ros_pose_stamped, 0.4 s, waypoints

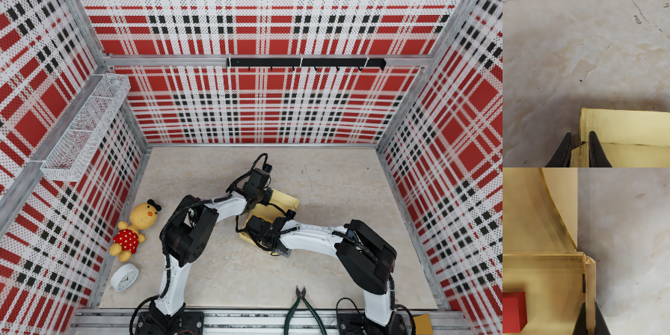R 256 -47 28, 36 -21 -91, -47 -88 1, 5. L 461 13 60, 63 -31 -71, -44 -90 0, 18. Camera -96 57 911, 62 1 -78, 1 -100 0
right_pose: {position: {x: 0.2563, y: -0.0471, z: 0.0276}, orientation: {x: 0.948, y: -0.235, z: 0.205, w: 0.058}}
right_gripper: {position: 0.0047}
left_pose: {position: {x: 0.4609, y: 0.0125, z: 0.0597}, orientation: {x: 0.901, y: -0.211, z: 0.370, w: 0.086}}
left_gripper: {position: 0.0180}

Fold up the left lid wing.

right_pose: {position: {x: 0.2562, y: -0.0474, z: 0.0277}, orientation: {x: 0.949, y: -0.233, z: 0.205, w: 0.059}}
right_gripper: {position: 0.0000}
left_pose: {position: {x: 0.4610, y: 0.0137, z: 0.1050}, orientation: {x: 0.898, y: -0.210, z: 0.376, w: 0.092}}
left_gripper: {position: 0.0209}
